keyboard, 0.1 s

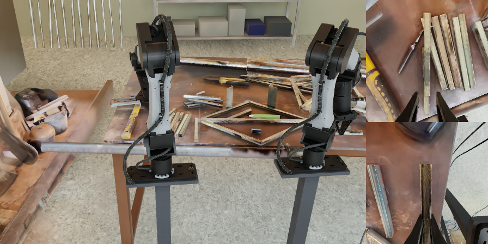R 531 665 1124, 16 99 -1, 2 -1 -100, 11. L -91 643 1212, 16 94 29, 89 -1 -46, 28. Camera 710, 0 49 87, 100 0 0

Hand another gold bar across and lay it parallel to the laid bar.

R> d1 f1 w1 x11 L> x1
